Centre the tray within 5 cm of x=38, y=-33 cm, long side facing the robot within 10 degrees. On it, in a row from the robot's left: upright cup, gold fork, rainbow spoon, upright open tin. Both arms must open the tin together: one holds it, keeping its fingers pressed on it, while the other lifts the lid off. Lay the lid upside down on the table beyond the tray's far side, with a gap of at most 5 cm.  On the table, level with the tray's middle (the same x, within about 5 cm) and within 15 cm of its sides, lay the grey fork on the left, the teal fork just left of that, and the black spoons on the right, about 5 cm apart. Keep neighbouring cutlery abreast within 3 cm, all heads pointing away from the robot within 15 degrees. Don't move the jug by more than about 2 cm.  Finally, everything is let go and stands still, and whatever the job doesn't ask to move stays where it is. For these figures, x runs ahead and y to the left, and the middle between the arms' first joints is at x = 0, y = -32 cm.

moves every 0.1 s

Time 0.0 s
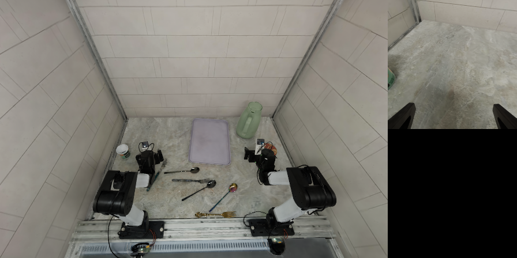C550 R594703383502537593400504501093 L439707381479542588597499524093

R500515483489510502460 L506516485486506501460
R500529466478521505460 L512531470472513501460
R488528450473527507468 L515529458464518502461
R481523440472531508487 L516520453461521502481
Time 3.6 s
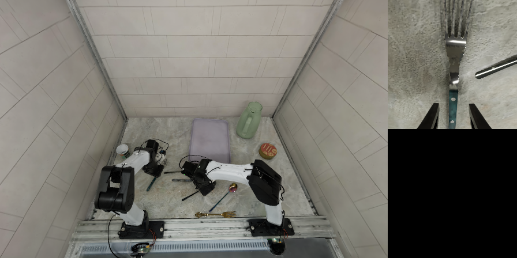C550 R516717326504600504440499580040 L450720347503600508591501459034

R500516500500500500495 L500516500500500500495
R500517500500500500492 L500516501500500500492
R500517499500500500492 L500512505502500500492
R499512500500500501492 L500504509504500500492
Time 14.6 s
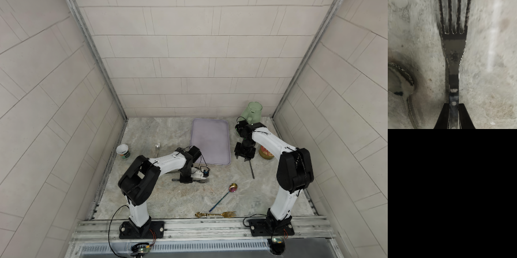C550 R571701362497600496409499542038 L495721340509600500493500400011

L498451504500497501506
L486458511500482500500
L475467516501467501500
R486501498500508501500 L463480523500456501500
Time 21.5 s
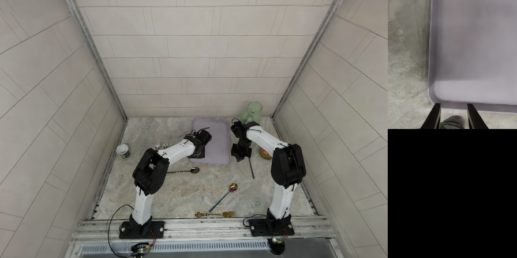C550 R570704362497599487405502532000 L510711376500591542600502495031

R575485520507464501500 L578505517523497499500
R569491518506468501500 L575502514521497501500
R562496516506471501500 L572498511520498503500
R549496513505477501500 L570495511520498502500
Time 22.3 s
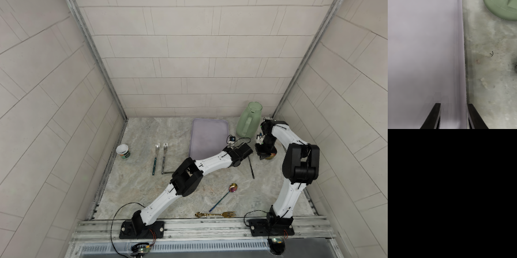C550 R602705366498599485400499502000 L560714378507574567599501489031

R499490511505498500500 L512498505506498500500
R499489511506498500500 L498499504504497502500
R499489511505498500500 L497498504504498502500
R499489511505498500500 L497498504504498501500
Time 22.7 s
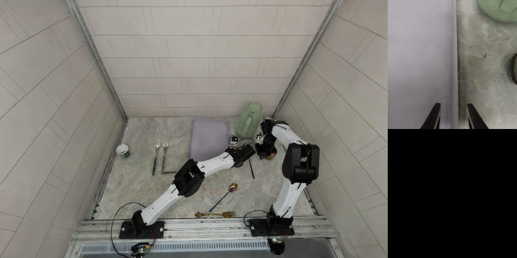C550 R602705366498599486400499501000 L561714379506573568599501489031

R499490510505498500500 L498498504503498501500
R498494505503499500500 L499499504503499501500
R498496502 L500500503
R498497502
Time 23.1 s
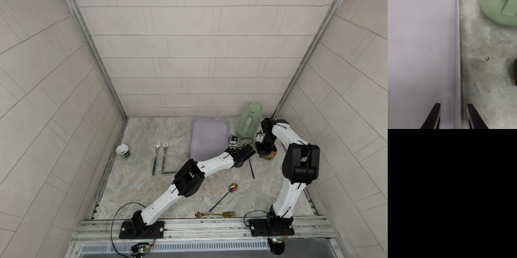C550 R602704368499599489400499500000 L560714379505572570600503491031

R499497501 L501501501
R500497501 L501502501
R500497501 L501502500
R500497501 L500503500
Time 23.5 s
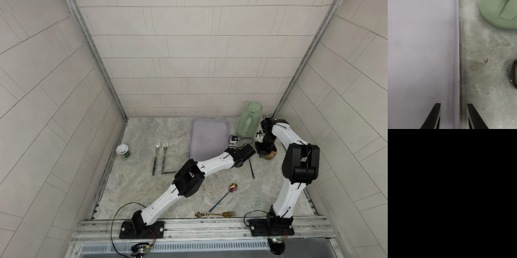C550 R602704368499599489400499500000 L561713380505571570600502491031

R500497501 L500503499
R500498501 L500502499
R500498500 L499502499
L499502499
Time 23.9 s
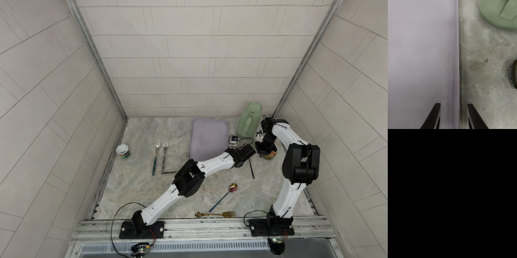C550 R602703368499599489400499500000 L561714380505571570600502491031

L499502499
hold
hold
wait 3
R500501500500500500536 L490477498
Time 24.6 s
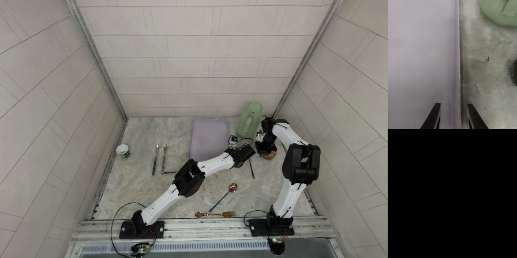C550 R602703368499599490400499500000 L560714380505571570600503491031

R500501500500500500536 L479455497500501498500
R484502500501510501521 L464438496501504496500
R469503499502519501500 L455418499504507490500
R447504494501527501500 L447423505506513487500
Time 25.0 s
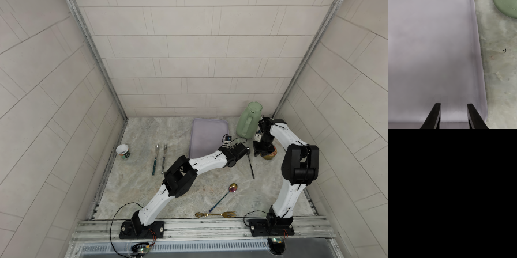C550 R597703369499600492400500508035 L546706376504574567599507487031

R433505489500531502500 L445439509508518486500
R423505486499535503500 L440464507506522490500
R420506484498537502500 L439479504505523494500
R420506483498538502500 L439482501504524495500
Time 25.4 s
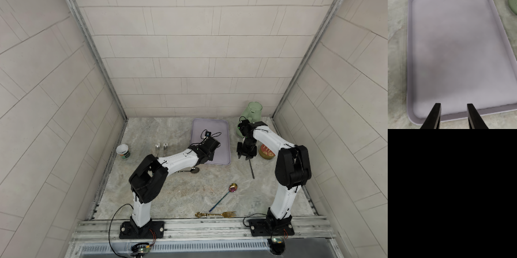C550 R571703364496600493405498532035 L518701377515574565596503474031

R421507482497538501500 L440478500505525494500
R423509482496538500500 L440477499506526493500
R424510483496538499500 L439479497505527494500
R425512485496538497500 L439482496506527494500
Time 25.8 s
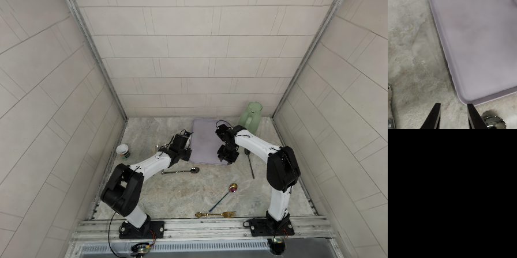C550 R544703358493600495418497558035 L490701376526575561591501460031

R427514484495538496500 L440483496507527495500
R428514484495537495500 L442493496507525495500
R431514482495536494500 L444502497507523495500
R433514481495533494500 L453505496505518496500
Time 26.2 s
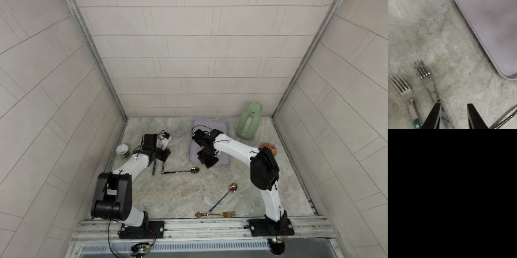C550 R516704353491600497438497578035 L463703377534574559586500449031

R434515482495531495500 L462503497503514496500
R445525492497522496500 L482498500503509497500
R457535501498515497500 L496494502503506497500
R476542507497509496500 L505489504503504497500
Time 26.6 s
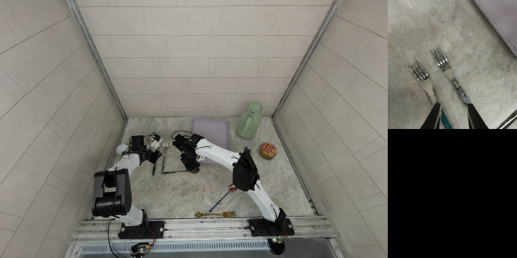C550 R494708351487599499452495588035 L453707376536574557584501446031

R486543511498505496500 L507488504503504497500
R495537509498503497500 L507488504503503497500
R498531507499502498500 L507488504503503497500
R504527503499502497500 L507487504503503497500
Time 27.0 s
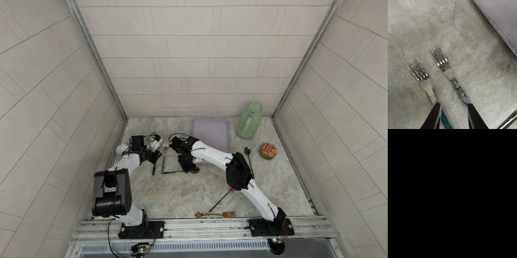C550 R490715354487599499454495589035 L453707376536574557584501446031

R509530499497502495500 L507487504503503497500
R511529497496502494500 L506488504503503497500
R509522499497502495500 L505490503503502497500
R507519500498502495500 L504494501
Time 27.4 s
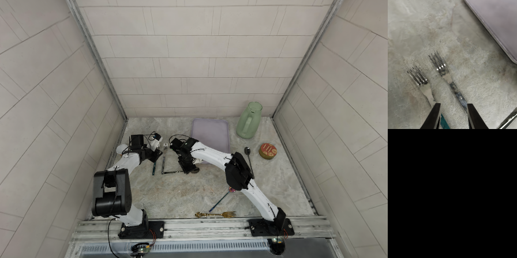C550 R491718353488599499454496589035 L454705377539572558583500444031

R508519500497502495500 L502496500
R508519500497502495500 L501497500
R508519500497502495500 L500497500
R507516499498501496500 L499497500
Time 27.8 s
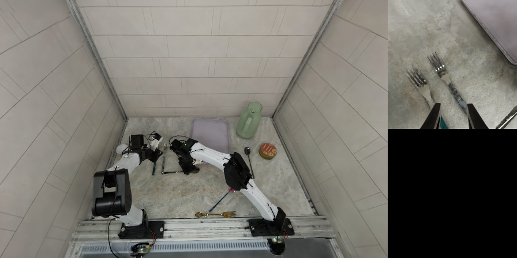C550 R491721353490599497454498589035 L455704377540571558583499444031

R505510499499501497500 L499498500
R504504500
R503502501
R503502501
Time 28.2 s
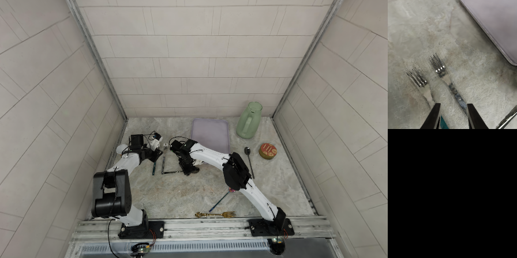C550 R492722353491600497455499589035 L455704377540571558583500444031

R503502501
R503502500
R502502499
hold
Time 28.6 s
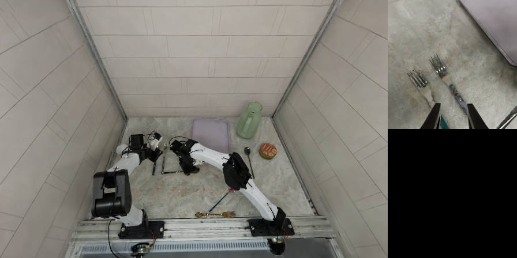C550 R492722353491600497455499589035 L455703378540571558583500444031

hold
hold
hold
hold
hold
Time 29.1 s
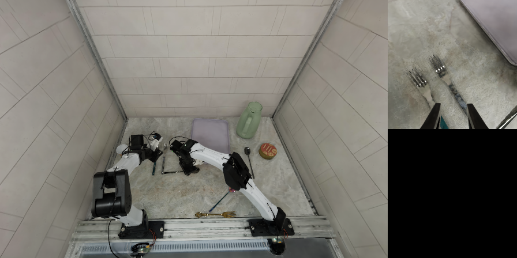C550 R492722353491600497455499589035 L455704377540571558583500444031

hold
R501501499499500499495
R501501499499500499495
R501501499499500499492
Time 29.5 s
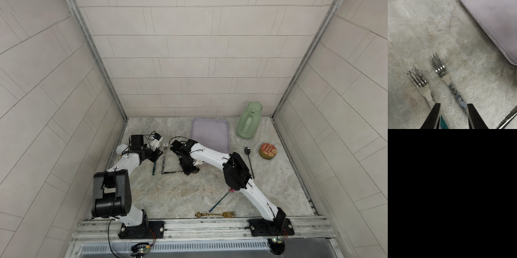C550 R492722353491600497455499589030 L455704377540571558583500444031

R501501499499500499492
R501501499499500499492
R500501499499500500492
R500500499499500500492
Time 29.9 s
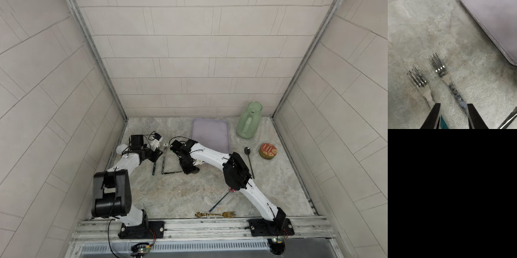C550 R493722353492600497455499589019 L455704377540571558583500444031

R500501499499500500492
R500501499499500500493
R500500499499500500494
R500501499499500500495
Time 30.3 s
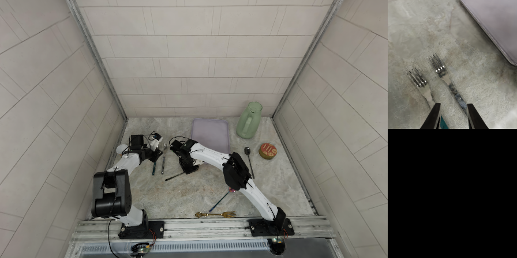C550 R493722353492600497455499589007 L455704377540571558583500444031

R500500499499500500495
R500501499499500500495
R500501498499500500495
R500500498500500500495
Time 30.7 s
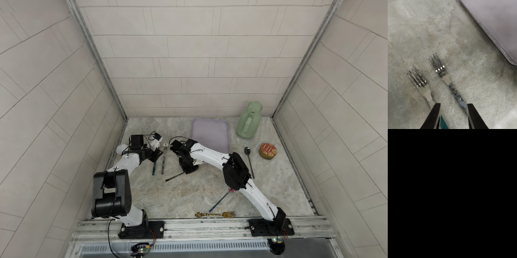C550 R493722353492600497455499589006 L455704377540571558583500444031

R500500498500500500506
R504482496
R508464493
R512447491
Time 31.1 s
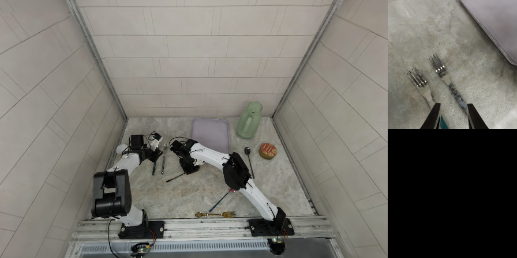C550 R495722351496600494455504589006 L455704377540571558583500444031

R512430492
R520428503506489508500 L508498507501493501500
R529433513509478513500 L516497513503485502500
R551449518509471511500 L535498514503482501500
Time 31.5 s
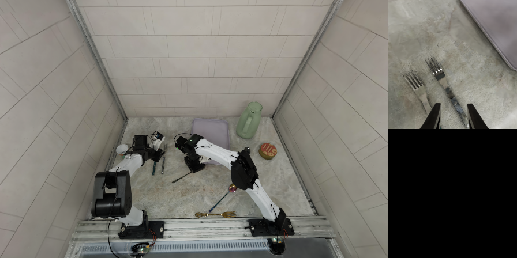C550 R503711348498600491450507586006 L458704378538571559584500446031

R560464525509467510500 L546499513504479500500
R566474525508465509500 L556501511503478499500
R567476524508464508500 L560503510502477499500
R568474522508463508500 L561509507500478500500
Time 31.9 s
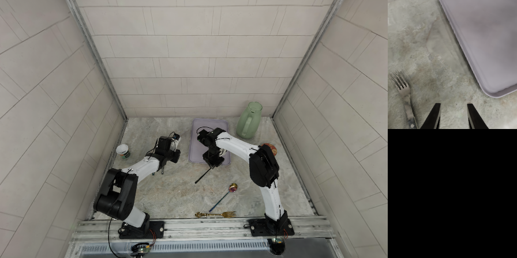C550 R532707353500599485428510568006 L483705377530571563590501456031

R568473521509463508500 L561514507498478502500
R569474521509462508500 L561510510500478503500
R571476522509462507500 L562508510501478503500
R572477524509462505500 L561509508501479504500
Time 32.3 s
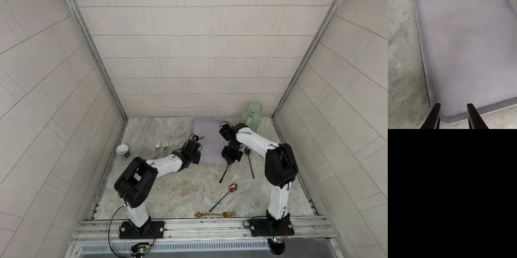C550 R557704358497598483411506546006 L509709377522572565594501467031

R574479522509462504500 L559513505500479505500
R575481523510463503500 L558515504499480507500
R576483524511463502500 L557516502499481508500
R570488524512467502500 L555516501499482509500
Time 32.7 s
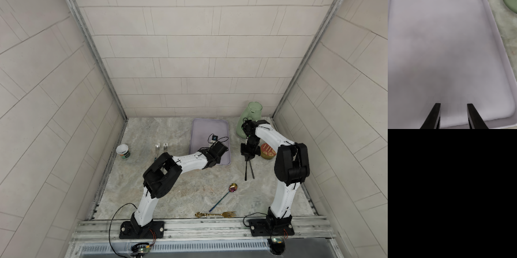C550 R583704363497598482402501521006 L536710378514573567598501478031

R564493522511470501500 L554517499499483509500
R550494519510476500500 L550519501500485508500
R541494517509481500500 L547521503500488506500
R524493515509488499500 L531526506501492504500
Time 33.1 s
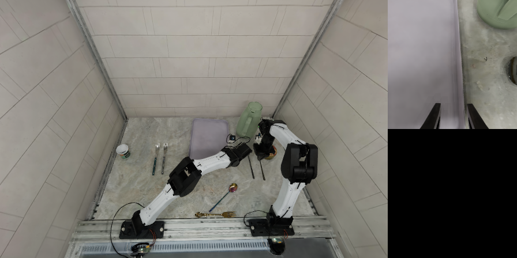C550 R600705364497598482400498505006 L561712379510571569599498487031

R511493515509494499500 L519530508502495501500
R503491516509496499500 L501532505501496504500
R501491516509497499500 L497528506502497504500
R501490516509497499500 L495525505502497504500
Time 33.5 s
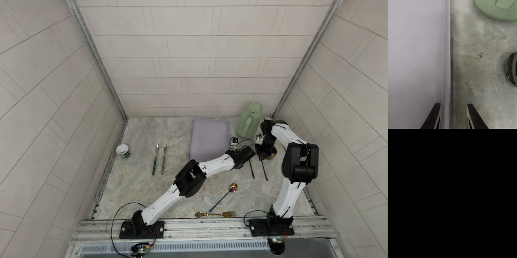C550 R601705364497598482400498503006 L564718379510572569599498488031

R501490516509497499500 L494524504502497505500
R501490516509497499500 L492524503501497506500
R501490515509498499500 L491524502501497506500
R501490512508499499500 L491522502501498506500
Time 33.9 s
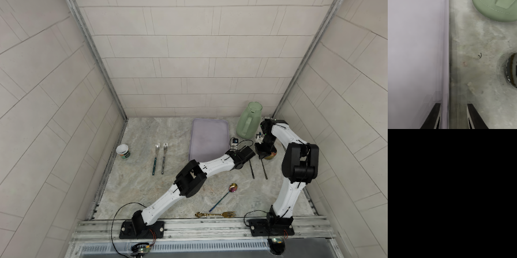C550 R602705367498599486400498501006 L565719379510572569599497488031

R501491508506499499500 L491519502501498506500
R500492504504499499500 L491517503501498506500
R500493502 L492515503501498505500
R500496500 L493514503501498505500
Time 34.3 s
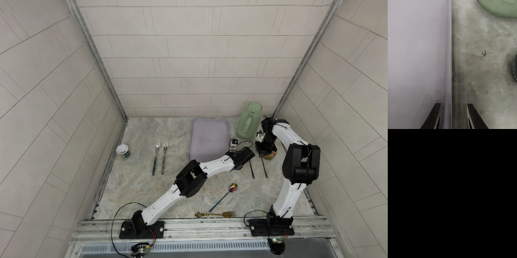C550 R602703368498599490400498500006 L564722379508572569599499489031

L494511502501498504500
L496506502
hold
hold
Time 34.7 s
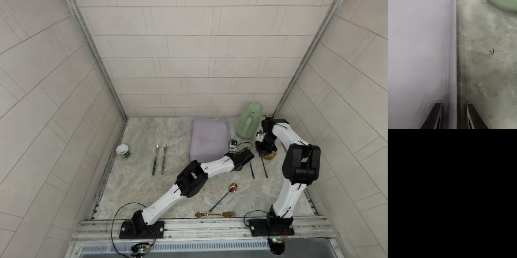C550 R602703369499600490400499500006 L562724380505571570600502491031

hold
hold
R500500499499500500490 L500500500499500500469
L500500500499500500469
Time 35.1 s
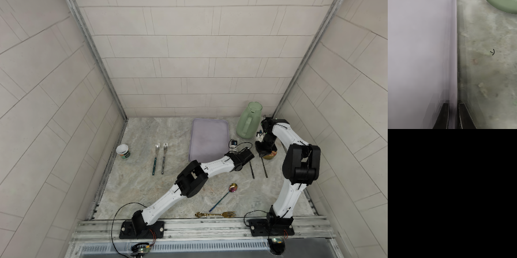C550 R602703369499600490400499500006 L562724380504571571600503491010

L500500499499500500487
L502501499499500498492
L502500499499500498492
L502500499499500498492
L504491495500505496492
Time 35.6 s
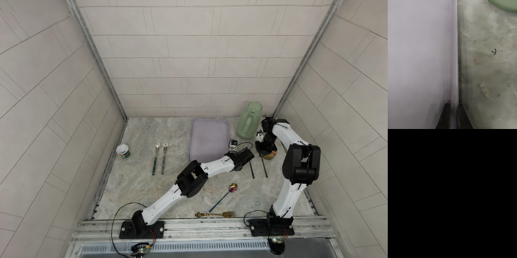C550 R602702369499600490400499500006 L562724380504571571599504490008

L506482491500509493492
L500467482501514493492
L497451476501518492492
L494452469502521490492
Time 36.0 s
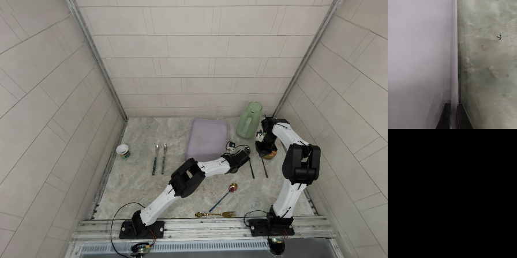C550 R602702368499599490400499500006 L556723376507572569598507483008

L495454466504524488493
L493463462504526488493
L492471461504526489493
L493475459504527490493
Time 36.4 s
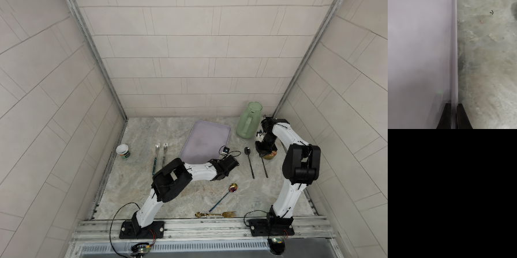C550 R602702368499599490400499500005 L544718362522573565592506462007

L495477456503528490494
L496479453503529489494
L496480450502529489494
L495483449501530489494
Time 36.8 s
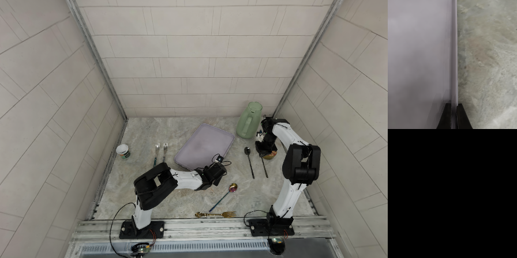C550 R602702368499599490400499500005 L534719349534573559582507443007

L493485449501529490494
L491487448500530490494
L488490447499531491494
R489503503501502500495 L481494448497534492494
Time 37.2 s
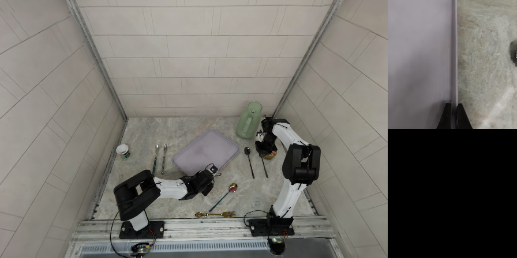C550 R602702368499599490400499500005 L524719336547573549566507426007

R479505506501504500495 L475498449495536493494
R463507509501505501495 L469499456494539493494
R453510511501506501495 L465501460493542494494
R448512517503505501495 L466501473494543493494
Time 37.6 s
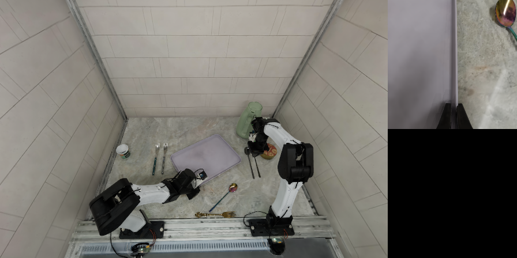C550 R590704370500599489400500498005 L510719331559573535545505411007

R447513520504504501495 L467502481495543493494
R464520529505503502495 L468507488495541493493
R481528535505503502495 L468510490495539493493
R495532528504503502495 L472509491493534493493
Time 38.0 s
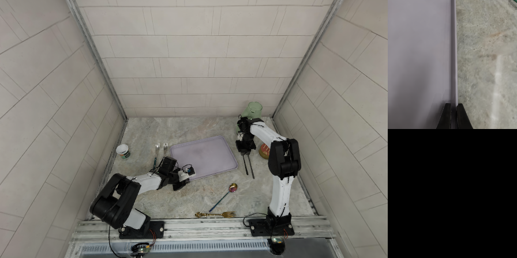C550 R578711377500600491400500496005 L495722340566572519521506403007

R501533517503504502495 L474506489492530494493
R503524507502504502495 L480503486491523495493
R503520502501504501495 L484501484491518496493
R503518497499503501495 L493500481491512497493
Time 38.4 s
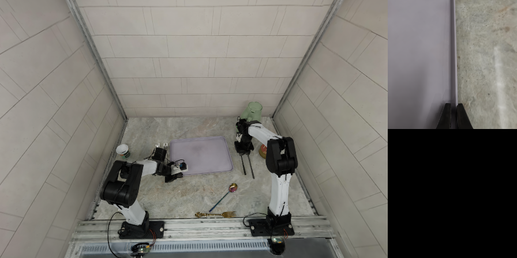C550 R578717379500600493400500496005 L486723347569572510506508400007

R503519494497503501495 L500500481492507497493
R503515494497503501495 L504500478492505497493
R503512496498503501495 L504500477492504497493
R503509497499503501495 L504500477492504497493
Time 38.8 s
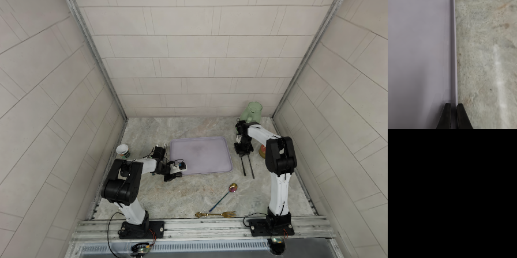C550 R578719378500600491400500497005 L486723348569572509505508400007

R503508497499503501495 L505500477492504497493
R503507497499503501495 L505500477492504497493
R503507497499503501495 L504500477492504497493
R502506498499503501495 L504500478492504497493
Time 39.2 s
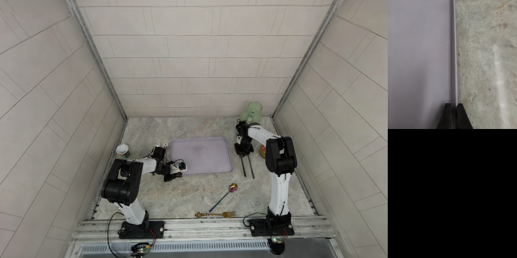C550 R579720378500600490400500498005 L486723347569572508503508400007

R501503499 L504500479492503497493
R499502500 L504500481492502498493
L503500484493501498493
L502501488493500499493
